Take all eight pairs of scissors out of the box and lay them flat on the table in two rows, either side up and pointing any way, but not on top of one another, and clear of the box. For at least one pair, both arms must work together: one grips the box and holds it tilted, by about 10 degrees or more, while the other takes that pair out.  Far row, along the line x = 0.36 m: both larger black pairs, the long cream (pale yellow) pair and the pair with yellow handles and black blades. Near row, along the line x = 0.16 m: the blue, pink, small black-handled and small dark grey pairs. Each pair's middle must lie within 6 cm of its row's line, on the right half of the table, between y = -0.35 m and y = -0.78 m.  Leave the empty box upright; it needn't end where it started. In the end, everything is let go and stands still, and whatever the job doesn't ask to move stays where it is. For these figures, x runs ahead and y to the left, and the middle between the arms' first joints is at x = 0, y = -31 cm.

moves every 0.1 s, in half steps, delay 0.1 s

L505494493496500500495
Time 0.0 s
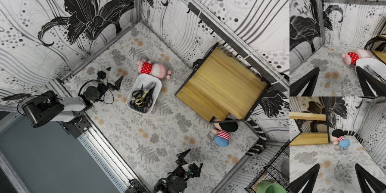C579 R569723212576525560563493422089 L459715329558511581582490443089

L509488487489500500495
L514494469476498508486
L520502459463496513489
L523524447445494526478
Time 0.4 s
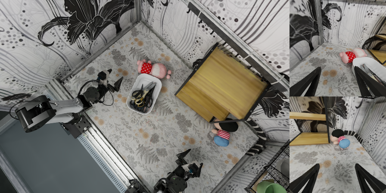C579 R569723212576525560563493422089 L461712325560515579580487442077

L517550438432492538484
L508586428420490553480
L501610421414490561488
L492606415416490562486
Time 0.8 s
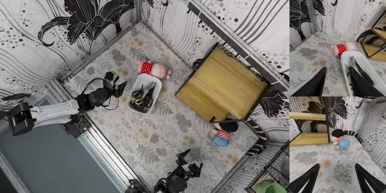C579 R569723212576525560563493422089 L470713315558543569581479445051

L487592411418490558492
L486566413426490548490
L489548418433490541494
L485536434447492533494
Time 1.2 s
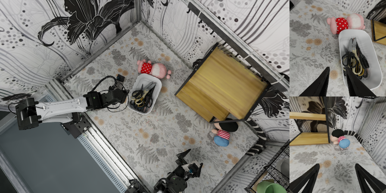C579 R569723212576525560563493422089 L473724304542578547587481454037

L484528447458494527500
L484516464472496517500
L487508478483498511500
L492496488492498503500
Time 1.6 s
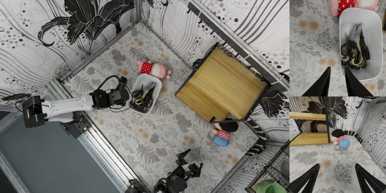C579 R569723212576525560563493422089 L472728297531589532590483460033

L497488497498498499500
L498486499
L498486499
L498486499
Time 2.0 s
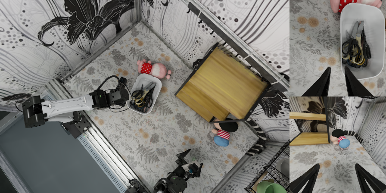C579 R569723212576525560563493422089 L471728296531590530590482461033

L498486499
L498488499
L498488499
L500488500
L500490500
L500490500
L500490500
L500490500
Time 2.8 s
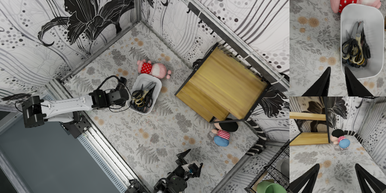C579 R569723212576525560563493422089 L471728296531590530590482461033

L502490501
L502490501
L502490501
L512508507
L521528512499498502500
L528540517
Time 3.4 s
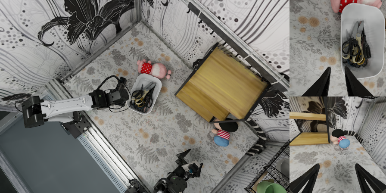C579 R569723212576525560563493422089 L471728296531590530591482461033

L534548517
L529544520
L523544519
L518542520
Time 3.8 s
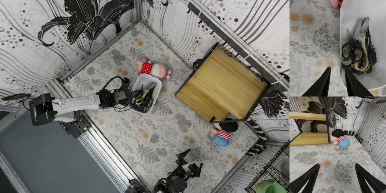C579 R569723212576525560563493422089 L474735298529591530591484462033

L511546515
L506536511
L503524508
L502506505
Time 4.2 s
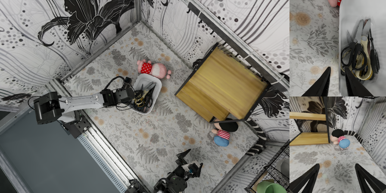C579 R569723212576525560563493422089 L477739299530590530591482463033

L500496504502502501500
L499498504
L499498504
L499498504
L499498504
L499498504
L499498504
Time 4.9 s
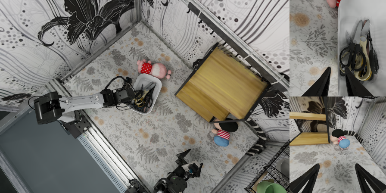C579 R569723212576525560563493422089 L477739300531590530591482462033

L499498504
L500498504
L501498503
L501498503
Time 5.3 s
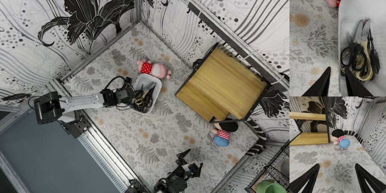C579 R569723212576525560563493422089 L477739300530590530591483462033

L504498501
L504498501
L504498501
L502498501500500500468
R499500502 L500500500500500500468
L500500500500500500486
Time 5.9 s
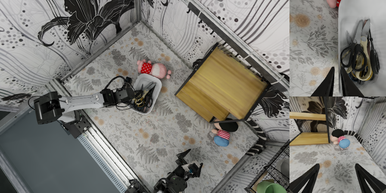C579 R569723212576525560563493422089 L477739300531590530591482461009

L496504500
L496504500
R500500500 L496504500
L496504500
L496504500
L494488487503498503497
L492474476505498504497
R493486506499498502500 L485468462507496509497
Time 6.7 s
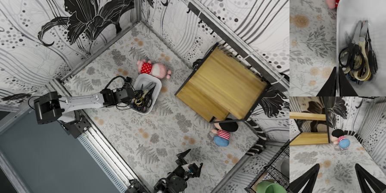C579 R569723212576525560563493422089 L477739300531590530591482461004

R486472514499496504500 L482466452508496512497
R464464527492490514494 L481468450508496512497
R449462538487484523494 L481470450507496509497
R426476547477478538490 L480472452507496509497
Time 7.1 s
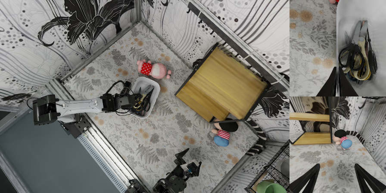C579 R565719215573527563566494425085 L475736293524591533592490462004

R407500548463474552493 L478472451506496507497
R390542546447472565489 L478474451506496507497
R384570539435472574492 L478476451507496505497
R382572529435472574489 L478476451507496505497
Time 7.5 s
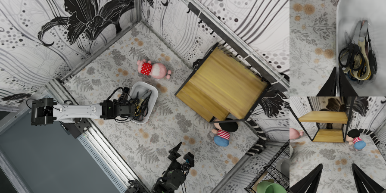C579 R552712226556546569578499437072 L472734284519592535592495462004

R377558525438472571493 L478476453507496505497
R368538526444472566488 L479474453506494502497
R363524533450472564491 L478474453505494504497
R359524538452472563486 L475486454507494509497
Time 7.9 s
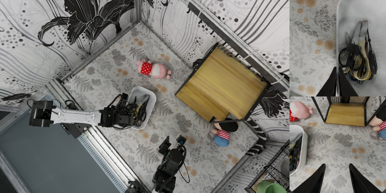C579 R535718235526577558586508450058 L469733276516592536593498463004

R355528536452472563490 L473496453509494514497
R353530536453474561486 L475496454510494513497
R353530537453474561490 L474494456511494511497
R368526531459476557489 L471494459508496512497
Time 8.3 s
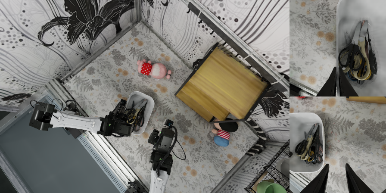C579 R515722246494591540589523461040 L466732268512592538593502464004

R383520526463480552493 L469494462508496512497
R410510510470486540494 L474494479508496512497
R428502504477488532500 L478496489507498509497
R453496493485492522500 L482496502506500507497
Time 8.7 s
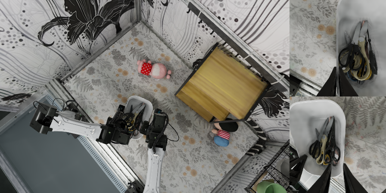C579 R500726253472593524587535466030 L464731262510591539594504466004

R470494488490496515500 L485494505505500504497
R485486490495498509500 L485494505505500504497
R492478493500500506500 L485494505505500504497
R493480495 L485494505505500504497
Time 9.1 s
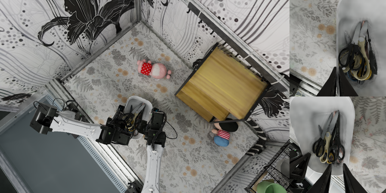C579 R497726252467592520586539467029 L464731262510591539594504466004

R493480495 L485494505505500504497
R491480496 L485494505505500504497
R491480496 L485494505505500504497
R491480496 L485494505505500504497
R493480497 L489494506
R493480495 L491496507
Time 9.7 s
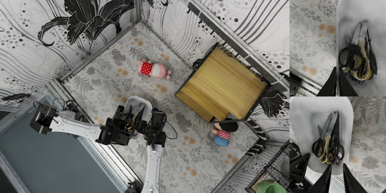C579 R496726252466592520586539466029 L463731262509591539594505466004

R493480497 L492496505
R494480498 L492496505
R494482498 L492496505
R494482498 L493496508
R494482498 L493496508
R494482498 L493496506
R494480498 L493496506
R496482499 L493496506
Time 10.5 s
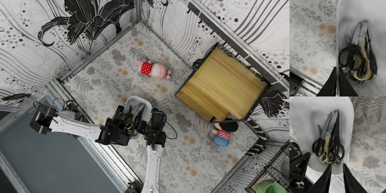C579 R496726252465592519585540466029 L463731262509591540594505466004

R497484501 L495496507
R497486501 L495498507
R497486501 L495498507
R497488501 L495498507
R499488502 L495498507
R500488500 L495498507
R500488500 L495498507
R498488499 L495498507
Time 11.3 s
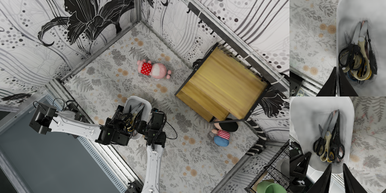C579 R496725252465592519585540466029 L463731262509591540594506466004

R497488501 L498498506
R497488501 L500498504
R500488500 L500500504
R500488500 L500500504
R500488500 L500500504
R497488501 L500500504
R497488501 L500500504
R497488501 L500500504
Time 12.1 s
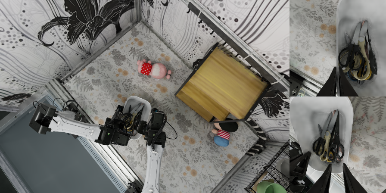C579 R496725252464591519585540466029 L462731262508591540594506466004

R500490500 L500500504
R500492500 L500500504
R499492502 L500500504
R499494502
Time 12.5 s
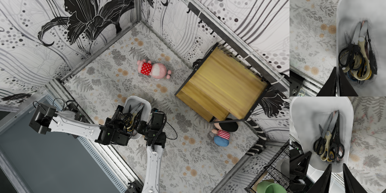C579 R495724252464591520585540467029 L462731262508591540594506466004

R499496502
hold
hold
R491518501490496503500 L502500501
R482538502479494505500 L500500500
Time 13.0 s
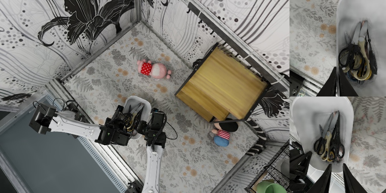C579 R495724252464591520585540467029 L462731262508591540594506466004

R473562503467490509500
R464592499453488510500
R462596487451488509500
R467582481458488508500
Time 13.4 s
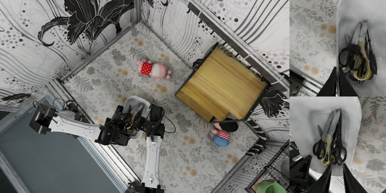C579 R493730256461592509585539465029 L462730262508591540594507466004

R475570475472492506500
R478566479481496504500
R482568480487498501500
R482574480487498499500
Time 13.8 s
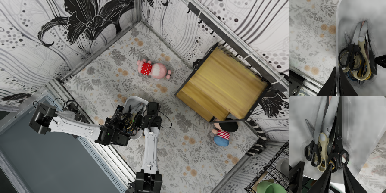C579 R489736255459591499585538464029 L462730262508591540594507466004

R486564482487500499500
R492554486489500500500
R499530491494500500500
R500512494498498499500
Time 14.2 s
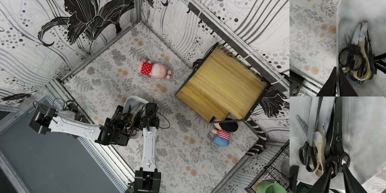C579 R488740254459591498585537463029 L462730262508591541594507466004

R500512494
R500514494
R500514494
R500514494
R500514494
R500514494
R500514494
R500514494
R500512494
R500510494
R500508496
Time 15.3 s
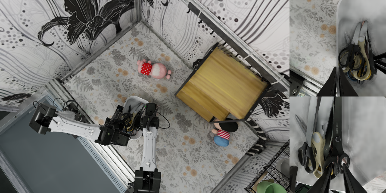C579 R488740254459591498585537464029 L462730262508591541594507466004

R500506496
R501506498
R501506496
R501506498
R501506498
R501506498
R501506498
R501506498
R501506498
R501506498
R497514497496500499493
R495522496497500497493
R495520496
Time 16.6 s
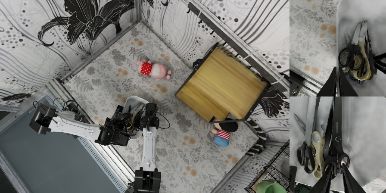C579 R488741254459591498586537464025 L462730262508591541594507466004

R498518495
R499514497496502499478
R499514497496502499478
R497514497496502499485
